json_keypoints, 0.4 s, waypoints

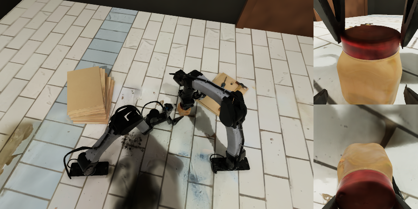R 338 -156 100, -1 -1 -100, -98 -18 1, 61. L 330 -126 33, 39 -92 -3, -92 -39 -2, 90. Camera -185 41 991, 51 -3 -86, -4 -100 1
{"right": {"points": [339.4, -155.2, 219.8, 378.2, -148.9, 99.3, 298.0, -163.4, 100.3]}, "left": {"points": [282.7, -15.9, 36.6, 279.5, -147.8, 31.8, 380.6, -104.5, 33.5]}}

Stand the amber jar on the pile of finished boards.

{"right": {"points": [335.0, -150.6, 225.6, 352.4, -147.3, 105.1, 312.0, -157.7, 106.2]}, "left": {"points": [282.5, -19.4, 43.4, 271.6, -151.3, 42.3, 376.4, -112.7, 42.7]}}
